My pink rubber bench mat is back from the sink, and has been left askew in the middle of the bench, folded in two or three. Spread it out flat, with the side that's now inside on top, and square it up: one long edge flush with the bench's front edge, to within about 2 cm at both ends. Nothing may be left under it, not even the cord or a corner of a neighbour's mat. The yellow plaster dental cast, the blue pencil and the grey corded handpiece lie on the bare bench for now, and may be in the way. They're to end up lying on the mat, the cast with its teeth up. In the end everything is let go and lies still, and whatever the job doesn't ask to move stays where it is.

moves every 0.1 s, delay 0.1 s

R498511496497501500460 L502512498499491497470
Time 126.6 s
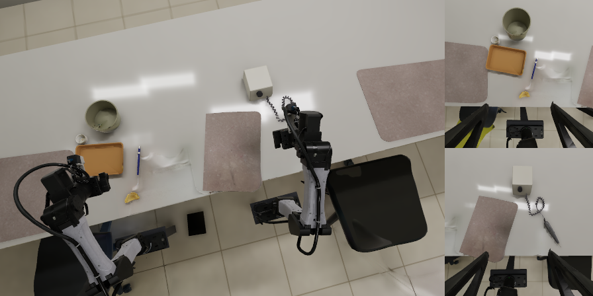C578 R562735317490587549597498523092 L389738275490589545597499524092

R496523491494503500460 L504523495497481494470
R493539484491506499460 L506536491496467491486
R489546479490508499476 L507541489496457490500
R490551476489510499487 L507546487496449489500
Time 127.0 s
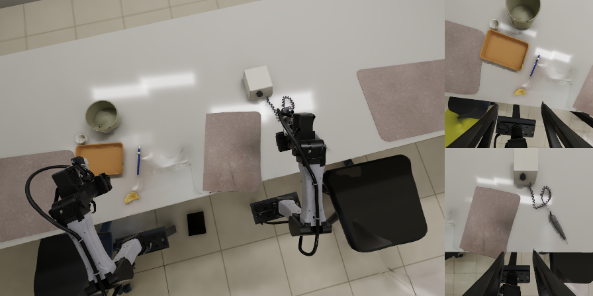C578 R560744315490591541597500523042 L391747274490592538593494537063

R491553476489512499500 L505548487496445489500
R492554477488513498500 L505548487496443489500
R491554477488513498500 L505547487496442489500
R491554478489513498500 L506548488496442489500
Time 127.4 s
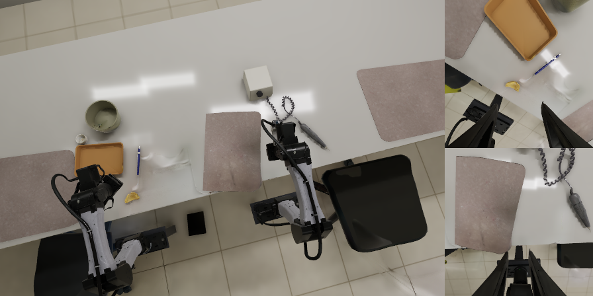C578 R555767305495597522599502515029 L395767268487597520557491581063

R491555477489513498500 L507550489495443488500
R491555477488513498500 L509553490494443488500
R490555477487513498500 L510553491494444488500
R491547482489511498500 L511545492495451488500
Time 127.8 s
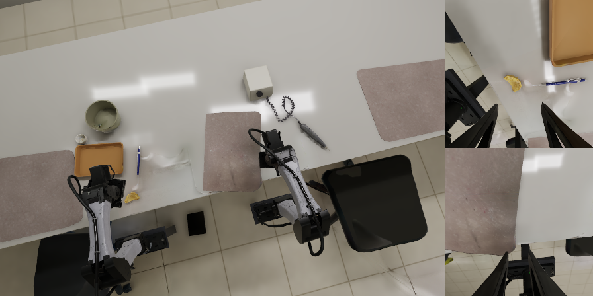C578 R552787296498600507600501505029 L398785263492600505504496600063

R492538484491510499500 L511538493496457489500
R494521492495507500500 L507521498499471493500
R496509496498505501500 L503509500500482496500
R497502500 L501501502501491498500
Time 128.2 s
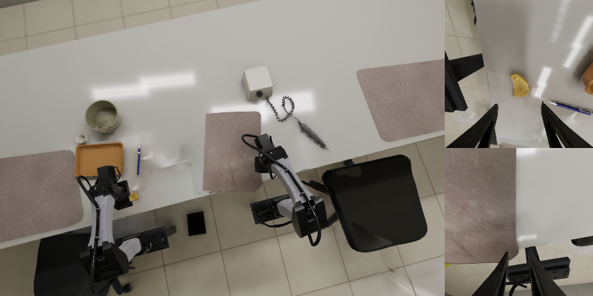C578 R550798291501600497600498497029 L401797260500600497467503594063

R497500501 L500501502501495499500
R497500501 L499501502501497500500
R497500501 L499501502
R498500501
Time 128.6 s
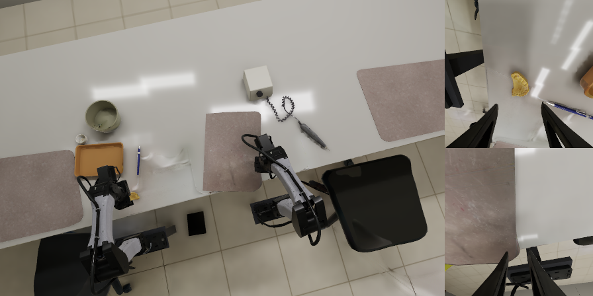C578 R550799292501600497600499496029 L401797261501600498462503592063

hold
hold
hold
R497511502 L496514500500502500500
R496523503 L493528499500503500500
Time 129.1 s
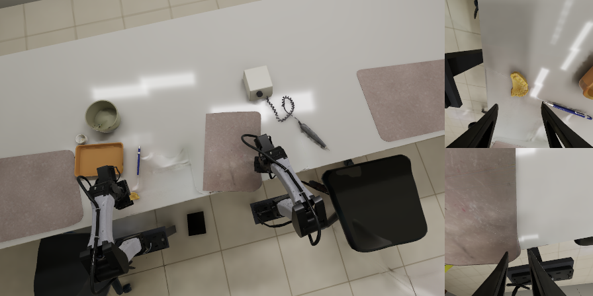C578 R550799292501600497600499495029 L401797261501600498461502592063

R498526500 L496533496499504499500
R500525496496500498500 L499529495498504499500
R501519497497500499500 L501521497499504499500
R501517498 L501517498499503500500
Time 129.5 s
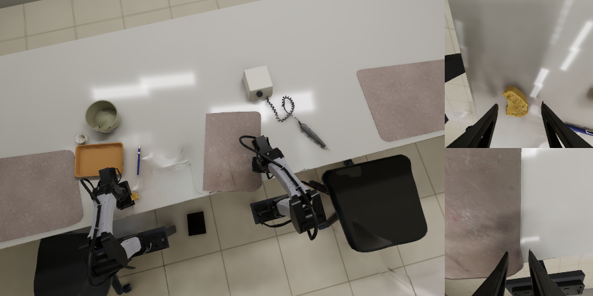C578 R548807293500600499600500496029 L399808261501600499461501592063

R501511497 L501509498
R502506498 L501504499
R502503499 L501504498
R501503499 L501504498
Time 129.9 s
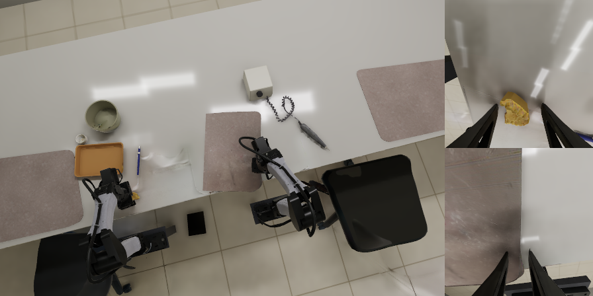C578 R548810293500600499600500496029 L400810261501600499462501592063

R501503499 L501504498
R501503499 L501504498
R501502499 L501504498
L501504498
L501504498
L501504498
R501501500499500499472 L501500498499502500460
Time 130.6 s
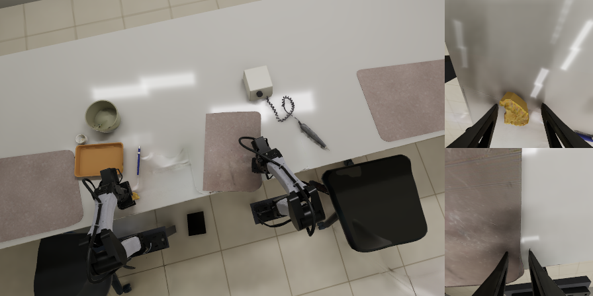C578 R548810293500600498600500496029 L399810261501600499462501592063

R501500500499500499472 L501496498499502500460
R501499500500500499486 L501496497498502500460
R499499499500500501491 L501496499499502500463
R499499499500500501491 L500496500500502500463
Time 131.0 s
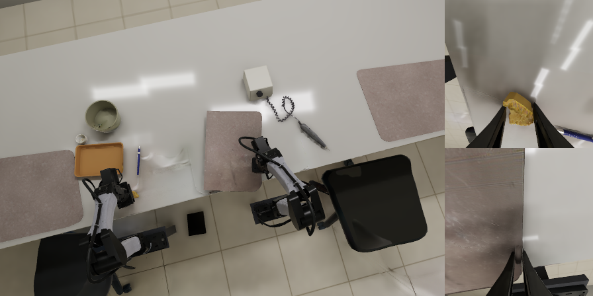C578 R549810293501600498600499496010 L400810261501600499462501592038

R499499499500500501491 L500496500500502500463
L500496500
L500496500
L500496501
L499496502
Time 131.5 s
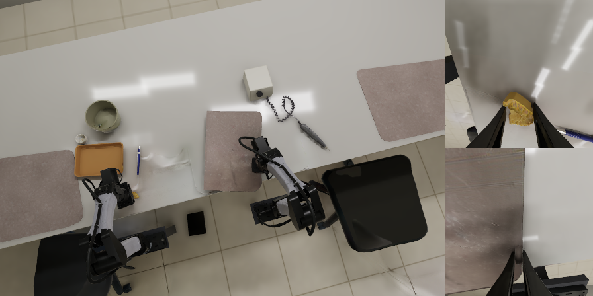C578 R549810293501600498600499496010 L400810260502600498462502593038

L499496503
L499497504
L499497504
L499497505
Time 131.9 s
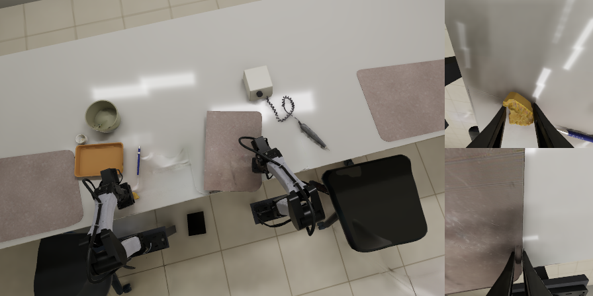C578 R549810293501600498600499496010 L400810260502600497463503593038

L499497504
L499498503
hold
hold
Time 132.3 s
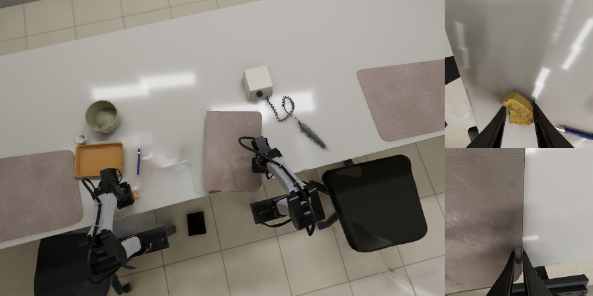C578 R549810293501600498600499496010 L400810261502600499463502593038

hold
R503489502500499501491 L500488501
R506478504500498501491 L500476501
R510463511501495501491 L499467502
R515453516502493501491 L499466503
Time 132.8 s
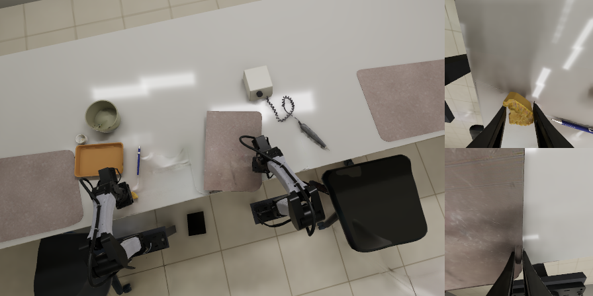C578 R549807293500600496600500496010 L400804260502600498463503593038

R518454519504491500491 L499480502
R518456521506491500491 L499492502
R514468516507493499491
R509478513507495499491 L501501498
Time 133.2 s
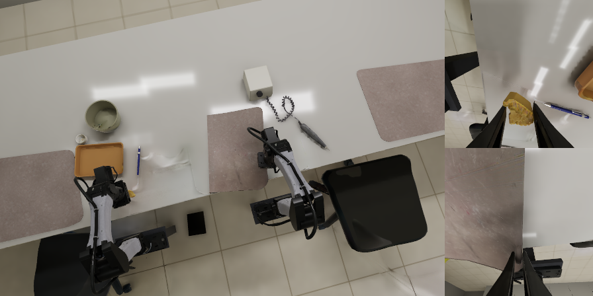C578 R553797295498600493600502502010 L399797262501600500463500593038

R505484510506497498491
R505485509506498498491
R504485508506498498491
R504486508506498498491
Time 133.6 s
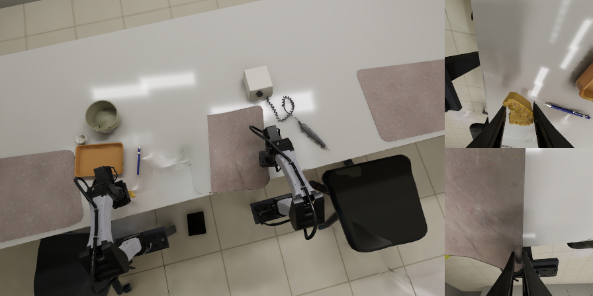C578 R554795297498600494600502504010 L399797261501600500463501593038

R504488507506499499491
R503492506504500499491
R503495506503500499491
R502497504
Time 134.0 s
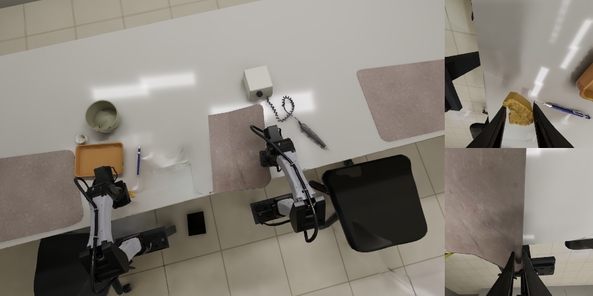C578 R554792297499600496600501506010 L399797261501600499463501593038

R501498503
R501498503
R500498503
R500499502
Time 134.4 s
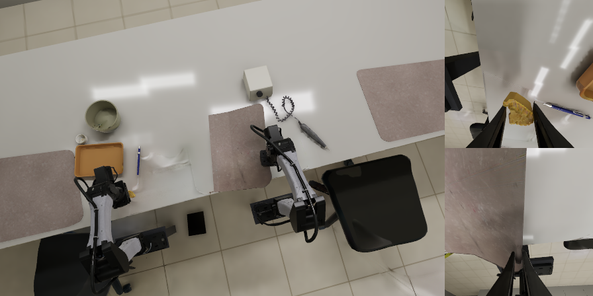C578 R555791297500600497600501507010 L399797261501600499463501593038

hold
hold
R509509504501496500491
R520518507501491500491
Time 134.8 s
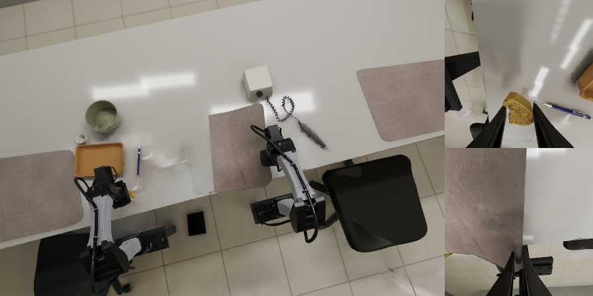C578 R555791298500600497600500507010 L399797261501600499463501593038

R531530508499483500491
R538540504496475499491
R541544502494471499491
R542543498493468499491
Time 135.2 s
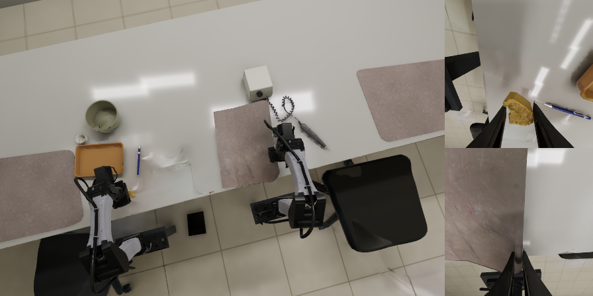C578 R566797305500600504599500514010 L399798261502600499463501593038

R532537493492472500491
R522535489491476500491
R509528485491482500491
R500523482491485501491
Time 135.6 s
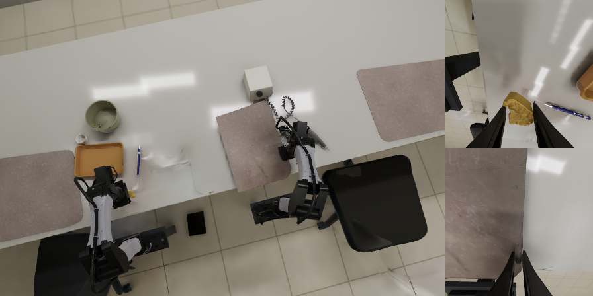C578 R578804309501600505595498530010 L399798261502600499463501593038

R496520480491488501491
R494520480490490502491
R494520479490491502491
R494520479490491502491
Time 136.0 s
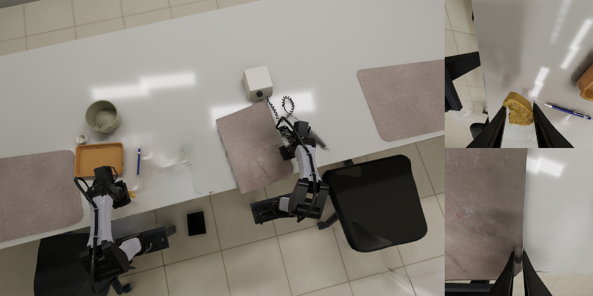C578 R580805309502600506594496534010 L399798261502600499463501593038

R493517480491492503491
R494512483492493503491
R494510485493495503491
R494509486493496503491
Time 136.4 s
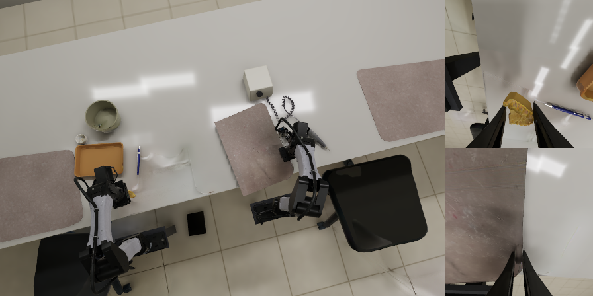C578 R580807309502600504593497537010 L399798261502600499463501593038

R494508486494497502491
R494508487494497502491
R495508487494498502491
R495508487494498502491
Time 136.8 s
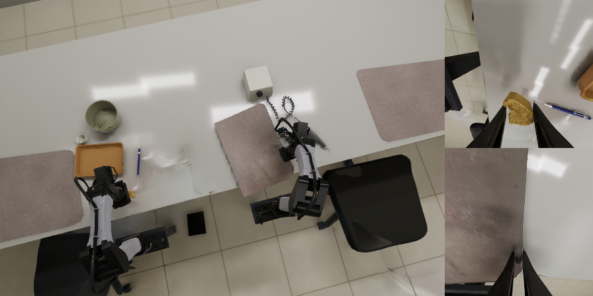C578 R580807308502600504592497539010 L399798261502600499463501593038

R495508487494498502491
R495508487494498502518
R495508487494498502518
R495506489496499502513
R498497506503503501500
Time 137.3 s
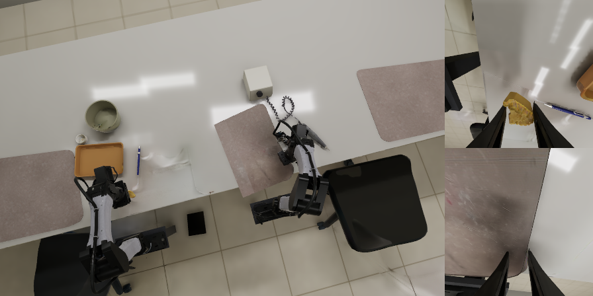C578 R579810303501600496590501543027 L399798261502600499463501593038

R498496507503504501500
R498496506503504501500
R498484508503504501500
R498473510503503501500
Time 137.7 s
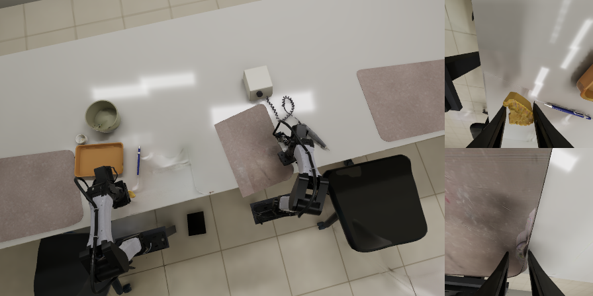C578 R579810303501600495590501543027 L399798261502600499463501593038

R490467535510503504500
R483467560517503506500
R475478578522504510500
R471492582523505513500
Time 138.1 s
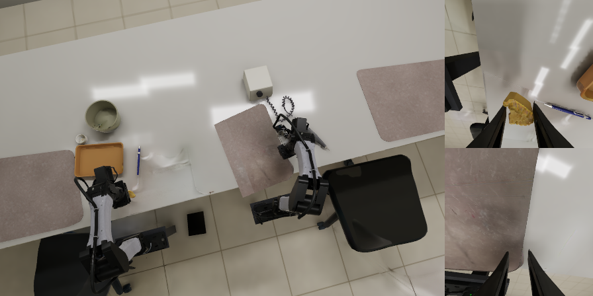C578 R577802310499600501591501542027 L399798261502600499463501593038

R468501580522505515500
R466501578521505516500
R466500579521504516500
R466499580521504516500
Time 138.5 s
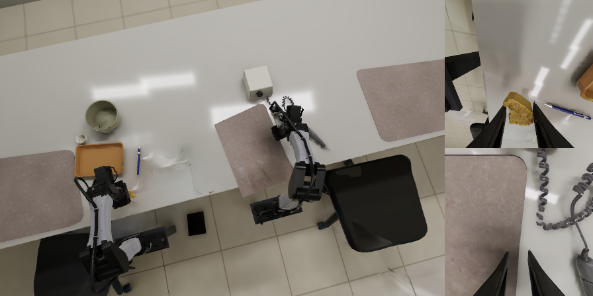C578 R569803337489595529592499540027 L399798261502600499463501593038

R470499569518504515500
R474498557515504513500
R484497535509503510500
R491495519504502506500
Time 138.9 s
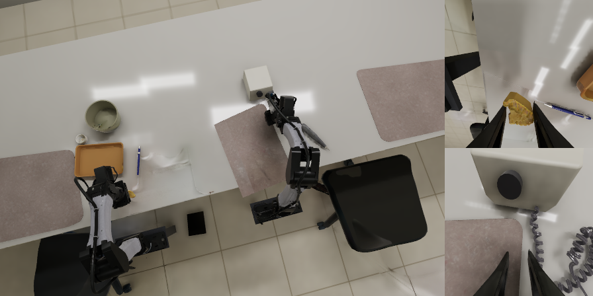C578 R560806362478583551593501538027 L399798261502600499463501593038

R496493511502501504500
R497492511503501503500
R498493511503501502500
R498493510502501502500
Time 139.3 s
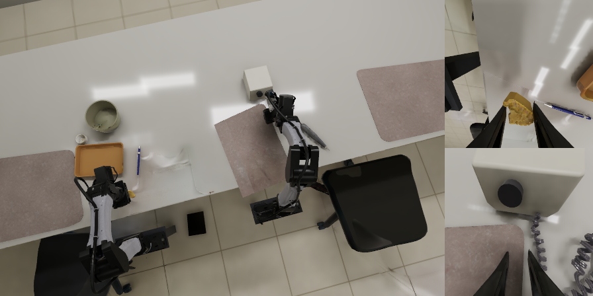C578 R558806363476582552593504537027 L399798261502600499463501593038

R498494508
R499497505
hold
hold
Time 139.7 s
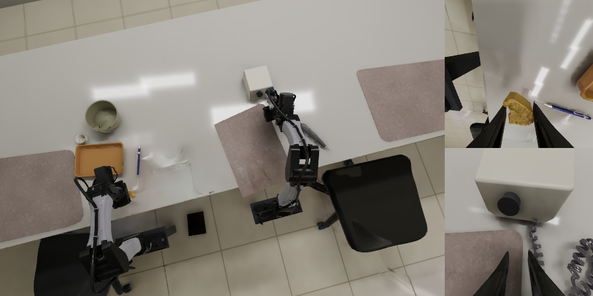C578 R558804366475581553593505536027 L399798261502600499463501593038

hold
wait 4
R501505504503501499500
R503511508506503498500
R503520503504502498500
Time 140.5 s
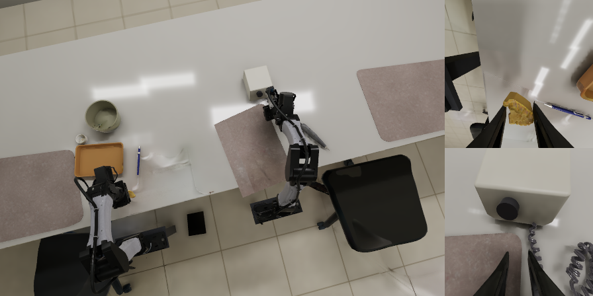C578 R558803369475578557593503536027 L399798261502600499463501593038

R504532491497502498500
R504530487494502498500
R504520488495502498500
R504511491497502498500
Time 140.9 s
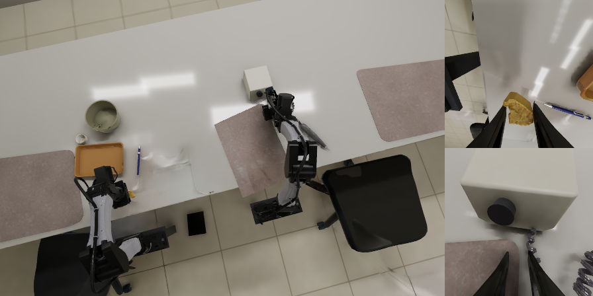C578 R558807370476577560593501536027 L399798261502600499463501593038

R503510491497502498500
R503510491497502499500
R503510491497501499500
R503508493
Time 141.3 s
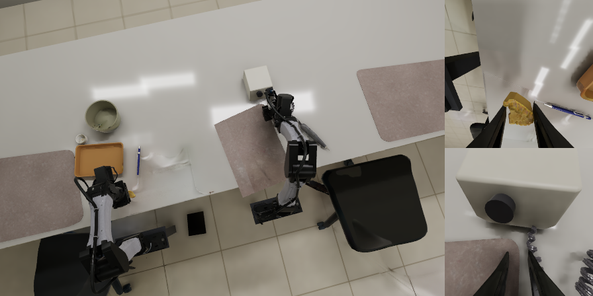C578 R558809369477577559594501535027 L399798261502600499463501593038

R502504496
R502503496
R502503496
R501502496499500499473
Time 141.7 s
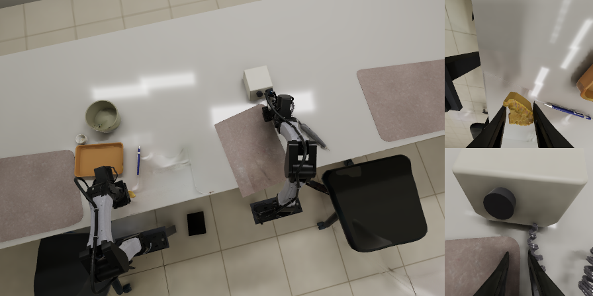C578 R558809369477578559594502535027 L399798261502600499463501593038

R501500497499500499473
R505500498499502498489
R506500498499502499489
R506500498499502499489
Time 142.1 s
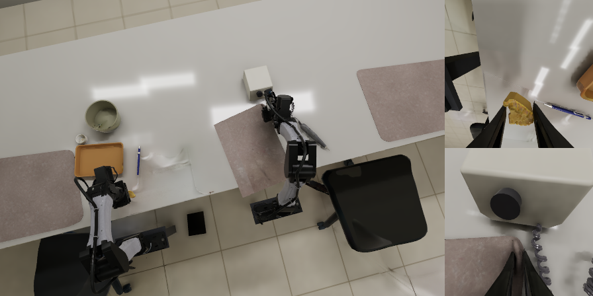C578 R557809368475577558593502537012 L399798261502600499463501593038

R505500498
R505500498
R505500498
R505500498
R504500498
R503500498
R503500499
R503499499
R502499500
R502499500
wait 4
R500485500
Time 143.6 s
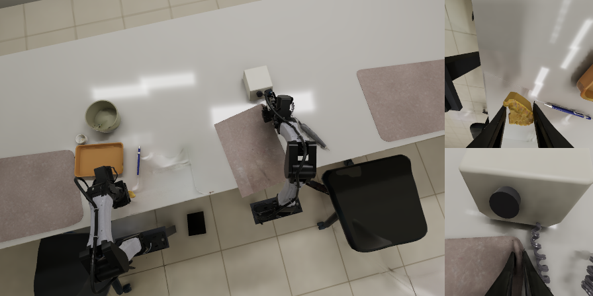C578 R557809368476578558593502536012 L399798261502600499463501593037

R500471500
R495448502
R489433505504499501490
R479418507507497502490
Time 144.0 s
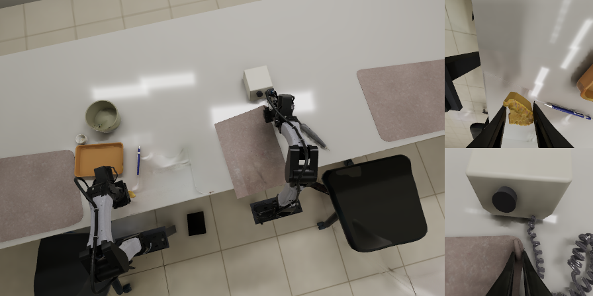C578 R559803364480582554595503531011 L399798261502600499463501593037

R472409507509495502490
R461408505509494504490
R453409503510494506490
R443413499510494508490
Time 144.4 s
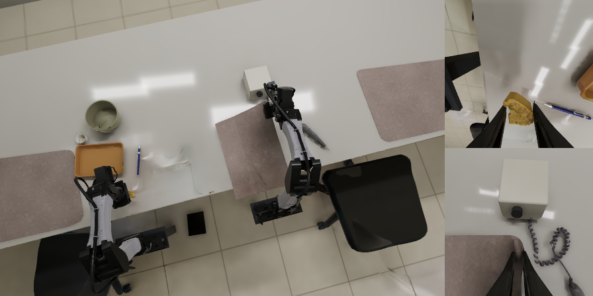C578 R555782361484584551596501529011 L399798261502600499463501593037

R436416496509494510490
R429419492508495512490
R426422490508496514490
R421428488508497515490
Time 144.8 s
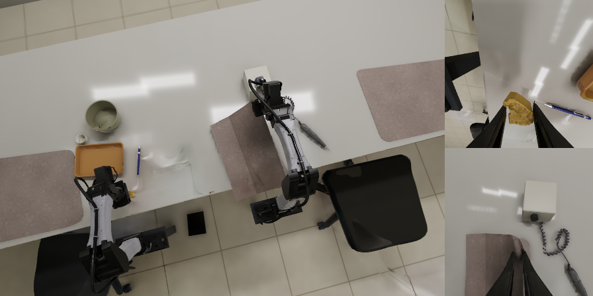C578 R540765357483585550595501531011 L399798261502600499463501593037

R419434486508497516490
R417444484507498516490
R417455483505498516491
R415469482503498515491
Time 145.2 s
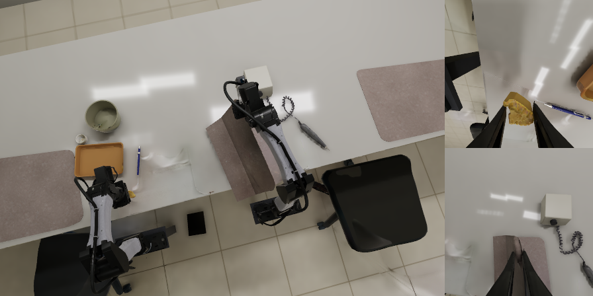C578 R517749349477582552595507532010 L399798261502600499463501593037

R414480481501498514491
R414491479500498513491
R415497478500497513491
R416504477500497512491
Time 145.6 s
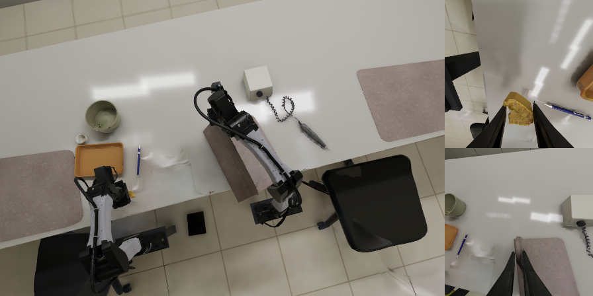C578 R493746342471580552594514531010 L399798261502600499463501593037

R415509476500497512491
R414519477500495511491
R416527478499495509492
R422535481500495507492
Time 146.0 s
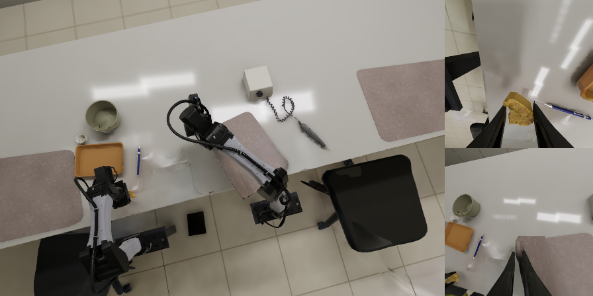C578 R471752333466578552593521529009 L399798261502600499463501593037

R425540482500495507492
R431547483501495505492
R436555482500494503492
R444565483501493499492
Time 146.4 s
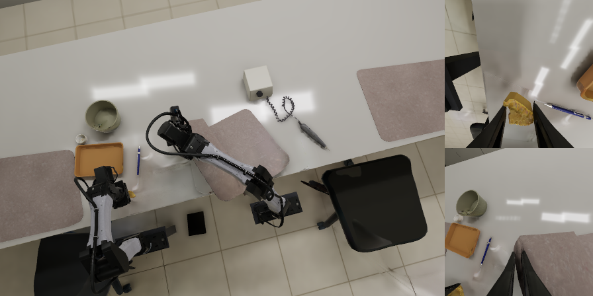C578 R452765328465576555593523527009 L399798261502600499463501593037

R449575484500493497492
R456584484498492494491
R464591484497492491491
R473584487497493490491
